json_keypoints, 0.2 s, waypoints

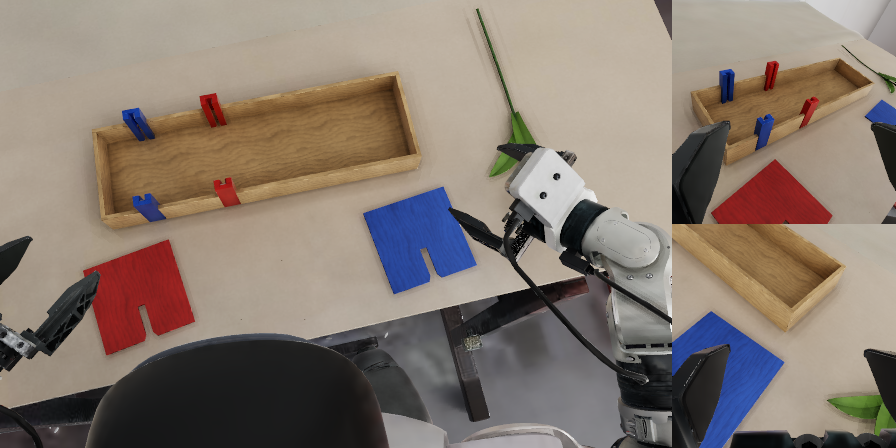R 268 -216 94, 65 54 -53, 71 -68 18, 81. L 220 200 164, 77 -59 -25, -55 -80 23, 81. Camera 70 -32 682, 28 -4 -96, -14 -99 0
{"right": {"points": [189.8, -280.2, 157.8, 232.6, -181.2, 85.1, 303.8, -250.0, 102.9]}, "left": {"points": [128.4, 271.6, 193.9, 192.9, 160.0, 175.8, 247.9, 240.9, 152.6]}}

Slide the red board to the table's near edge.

{"left": {"points": [117.2, 257.5, 199.8, 197.9, 156.7, 183.7, 236.6, 243.3, 150.3]}}
